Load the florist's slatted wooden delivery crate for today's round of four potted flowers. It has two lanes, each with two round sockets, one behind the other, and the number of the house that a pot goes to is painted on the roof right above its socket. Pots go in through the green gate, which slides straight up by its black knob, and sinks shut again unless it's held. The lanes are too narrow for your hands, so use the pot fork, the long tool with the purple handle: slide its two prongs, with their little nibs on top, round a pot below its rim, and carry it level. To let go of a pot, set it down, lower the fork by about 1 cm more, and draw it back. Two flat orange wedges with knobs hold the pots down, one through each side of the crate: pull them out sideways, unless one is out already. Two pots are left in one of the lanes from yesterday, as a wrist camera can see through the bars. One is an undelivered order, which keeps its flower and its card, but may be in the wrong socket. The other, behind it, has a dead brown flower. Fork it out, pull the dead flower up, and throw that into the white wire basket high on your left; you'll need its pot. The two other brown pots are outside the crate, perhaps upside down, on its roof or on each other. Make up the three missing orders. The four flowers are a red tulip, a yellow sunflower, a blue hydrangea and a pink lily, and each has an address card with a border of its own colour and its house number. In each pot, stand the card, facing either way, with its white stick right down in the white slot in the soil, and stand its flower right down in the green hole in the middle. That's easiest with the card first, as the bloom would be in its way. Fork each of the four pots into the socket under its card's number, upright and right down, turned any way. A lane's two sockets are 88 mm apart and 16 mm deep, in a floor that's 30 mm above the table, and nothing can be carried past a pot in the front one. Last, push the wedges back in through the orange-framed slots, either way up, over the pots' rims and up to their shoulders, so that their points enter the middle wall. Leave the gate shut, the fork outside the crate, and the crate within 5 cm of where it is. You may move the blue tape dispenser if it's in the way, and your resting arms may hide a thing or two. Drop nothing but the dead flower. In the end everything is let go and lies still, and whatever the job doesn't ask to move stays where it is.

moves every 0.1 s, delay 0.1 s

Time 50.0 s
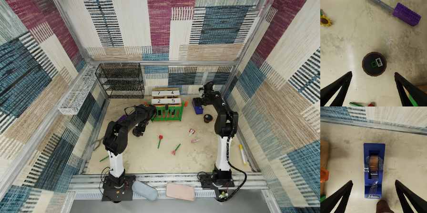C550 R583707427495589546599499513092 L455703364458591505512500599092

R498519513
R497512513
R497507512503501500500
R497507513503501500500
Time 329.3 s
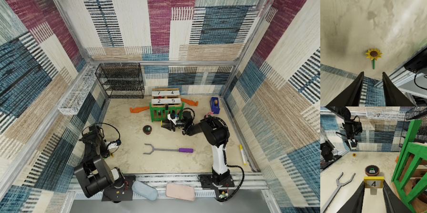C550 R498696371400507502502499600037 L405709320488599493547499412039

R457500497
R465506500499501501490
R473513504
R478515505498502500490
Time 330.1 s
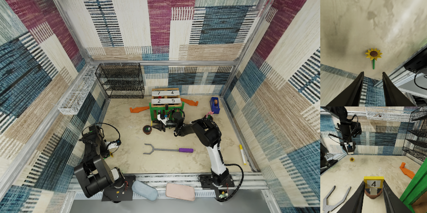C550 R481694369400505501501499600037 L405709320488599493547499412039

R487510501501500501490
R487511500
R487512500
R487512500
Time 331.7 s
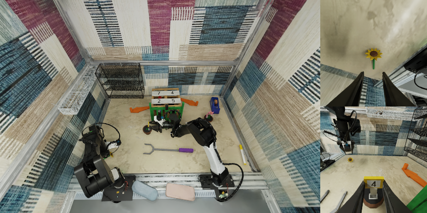C550 R476697370400504501501498600037 L405709320488599493547499412039

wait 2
R500506500
R500510500498500499490
R500513499498500498490
R500513499498500498490
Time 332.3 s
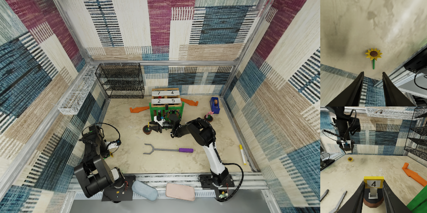C550 R475700370400505501501499600037 L405709320488599493547499412039

R500508499
R501509499498499499490
R501509500
R501509500498500499490
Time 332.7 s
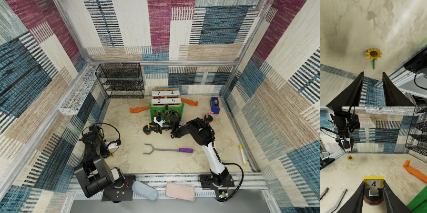C550 R475703369400506501501501600037 L405709320488599493547499412039

R501508500
R501507500499500499490
R501508500499500498490
R501507499
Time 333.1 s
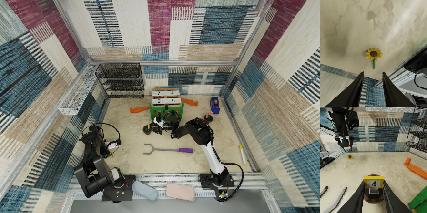C550 R475705369400507501501502600037 L405709320488599493547499412039

R501504499
R501504499
R501504499
R501503499
R501504499
R501504499
R501504499
R501504499
R501503500
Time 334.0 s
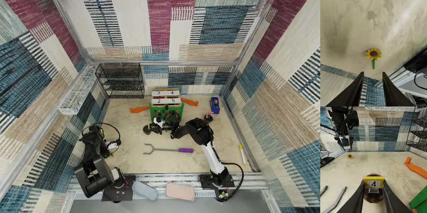C550 R475705369400507501501502600037 L405709320488599493547499412039

R501503500
R501503500
R501503500
R501503500498500499538 L496508502501500501500
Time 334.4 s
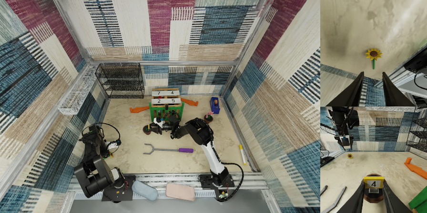C550 R475705369400507501501501600037 L405709320488599493547499412039

R501503500498500499538 L493516504503500502500
R501503500498500499532 L492527502
R500497501 L491533501502500501500
R500494501502500503500 L492532501500500500500
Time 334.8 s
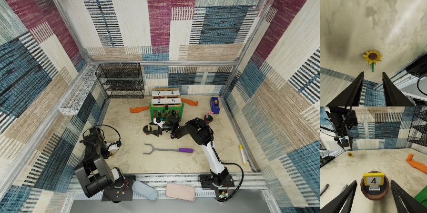C550 R476708369401510500501505600074 L404716318488599493548500412039

R500494501503500503500 L494529502
R500493501503500503500 L494518504
R499495500502500502500 L495509505
R507495500 L495504506
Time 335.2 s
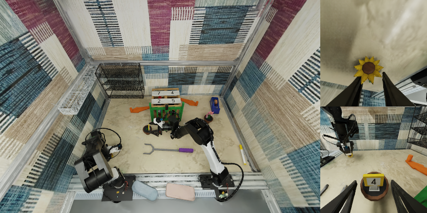C550 R476706369400508500501503600074 L403722318489599492549499413039

R516495501 L497503504
R519494499 L498503502
R520488499501498501500 L498503502
R526479499502498501500 L499503501
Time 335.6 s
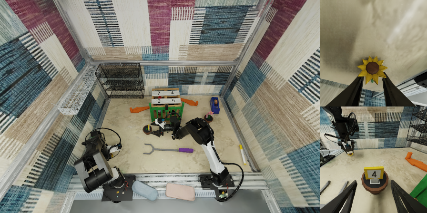C550 R480710369401510501502506600074 L403722319488599494548500412039

R533473498504497501500 L500502500
R541476493503498498500
R544483489502498494500
R532491486501498494500
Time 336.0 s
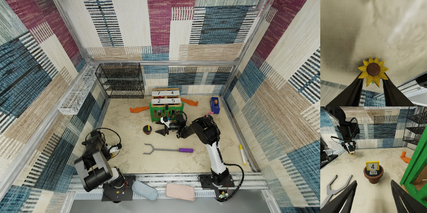C550 R492705369401512503503505600074 L403723319488599494548500412039

R528497479501497491495
R529503474500497488495
R528504474499497488500
R531502474500498488500
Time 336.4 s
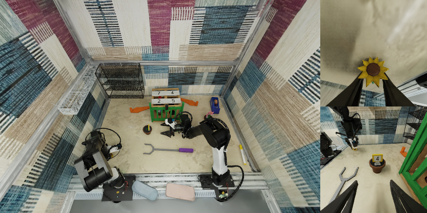C550 R501704363402521503504505600070 L403723319488599494548500412039

R534505472500498487500
R530508473498498488500
R532508473499498487493
R535509471499499485493
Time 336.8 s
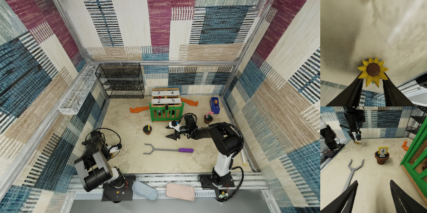C550 R509705357405531502504503600067 L403723319488599494548500412039

R532509472498499487500
R534508471498499486500
R535510469498498485500
R532510471497499487500
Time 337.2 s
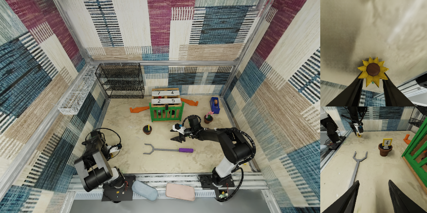C550 R519706351410543504505502600063 L403723319488599494548500412039

R534509468497498486493
R536510466497498485493
R532509469496498487500
R534509467496498486500
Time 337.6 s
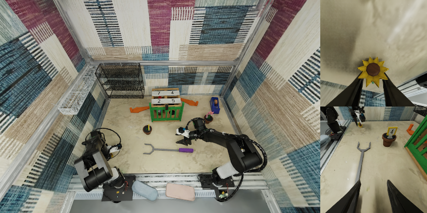C550 R528707345416553505506500600057 L403723319488599494548500412039

R534510465496498486500
R532509466496499487500
R530507470497500488493
R528506475498500490493
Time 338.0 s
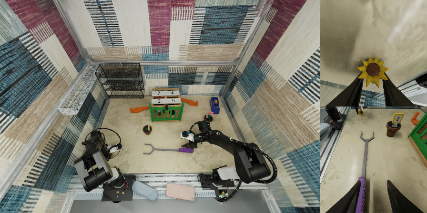C550 R537708339423563506507499600054 L403723319488599494548500412039

R526505478498501491500
R521504480497500492500
R512506480496499494500
R506508480496498496500
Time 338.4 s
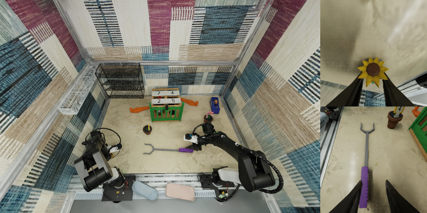C550 R543709337428569508509497600051 L403723319488599494548500412039

R503509480496498497500
R501508481496498497500
R500507484497498498500
R499506485497498498500
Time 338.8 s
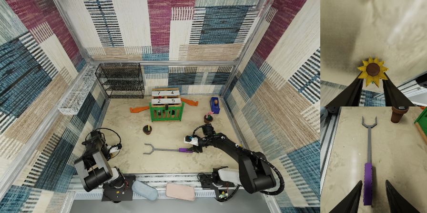C550 R544712334430571507508499600051 L403723319488599494548500412039

R499505486497498499500
R499502489
R500500491
R500499491
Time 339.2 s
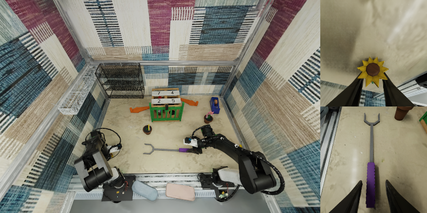C550 R543714332431572506507499600051 L403723319488599493548500412039

R500499491
R500499491
R500499491
R500500492
R500500494
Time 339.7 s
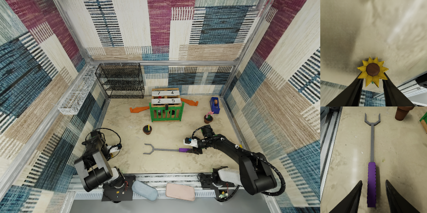C550 R543714331431572505507500600051 L403723319488599493548500412039

R500500496
R499499498
hold
hold
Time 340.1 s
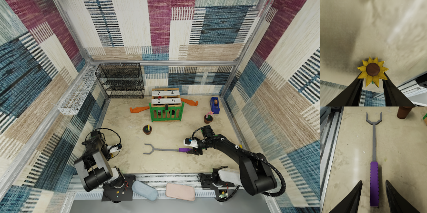C550 R544714330431573504507501600051 L403723319488599493548500412039

hold
L500500500500500500461
L500500500500500500461
L500500500500500500484
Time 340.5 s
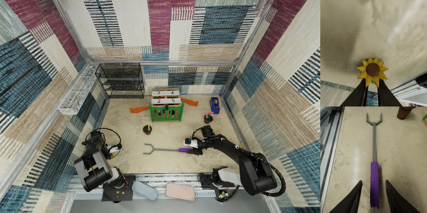C550 R543714330431572503506502600051 L403723319488599493548500412006

L500500500500500500494
L500500500500500500494
L500500500500500500494
L506488502500501496494
L513475504501501492494
L520469516504503486494
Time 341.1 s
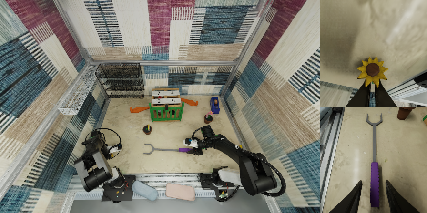C550 R543714330431572503506502600051 L404721318491599492548497412006

L525470528507505482494
L523482521505505484494
L528487522504506481494
L531487524505506479494
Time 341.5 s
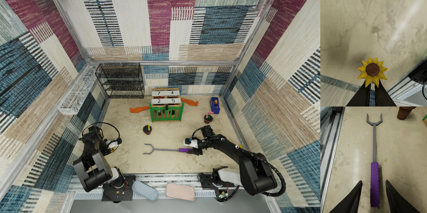C550 R543714330431572503506502600051 L409714325505600499545497411006

L524488523505506483494
L526485527507506482494
L529484529507506480494
L524487524506506484494
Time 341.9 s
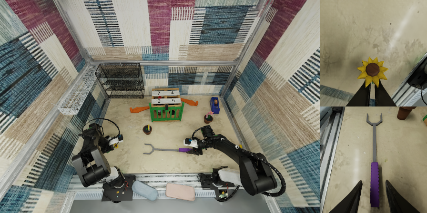C550 R543714330431572503506502600051 L416710332522598503540494409006

L526485527507506482494
L530484528507506479494
L534480535508507476494
L536479538510508474494
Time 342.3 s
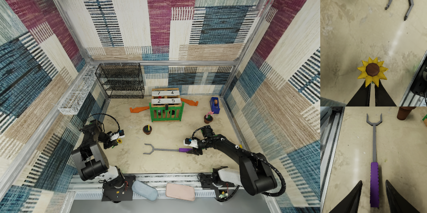C550 R543714330431572503506501600051 L423706340538592508535493406006

L537477537510508473494
L538476537510508473494
L538476536510507472494
L536476534509507474494
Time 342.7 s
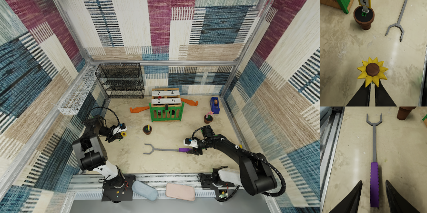C550 R543714330431572503506501600051 L432701350559580511526494404006

L528481525507505479494
L524482522506504482494
L522484519506504484494
L520486519505504485494
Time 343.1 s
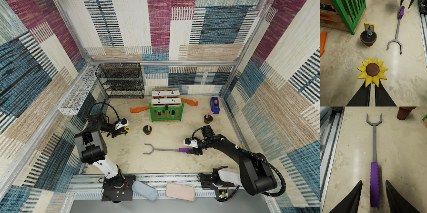C550 R543714330431572503506501600051 L439697357572568513521496402006

L518488518504504486494
L514490514503503489494
L513491512503502490494
L512492511503502491494
